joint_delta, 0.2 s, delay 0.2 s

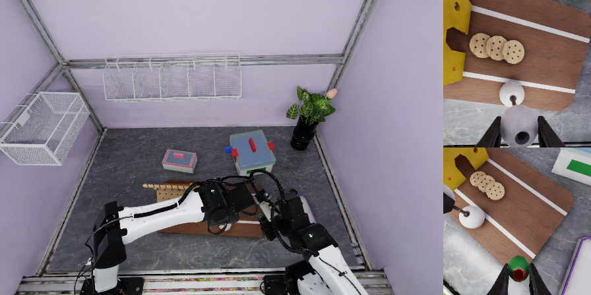R joints 20 39 33 -45 -10 -13, 192 -205 118, 52 38 -77, 58 -81 -1, 22. L joints -68 113 100 -64 -16 -75, 202 -74 125, 32 -11 -94, 12 -98 15, 37. Camera -118 -63 881, 64 -1 -77, -2 -100 -1

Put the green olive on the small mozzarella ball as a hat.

R500500500500500500478 L500504473542498500463
